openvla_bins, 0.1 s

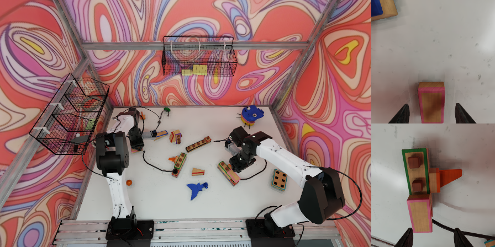R 250 211 834, -4 59 80, 86 -39 33, 46. L -268 127 992, -1 63 78, 32 74 -60, 52. Camera 891, 0 -63 -78

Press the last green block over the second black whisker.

128 128 128 128 128 128 129 128 130 129 128 128 128 144
